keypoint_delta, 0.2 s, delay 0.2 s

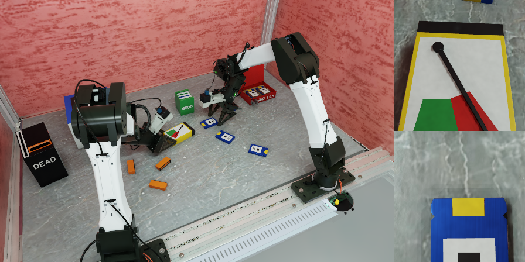R 67 683 831, -43 86 -26, -49 2 87, 67. L -110 681 720, 65 55 52, 62 1 -78, 60. Camera 701, -1 67 74, 100 1 0

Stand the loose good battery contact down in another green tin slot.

R499444501477491499516510514 L498500500494502506505503491
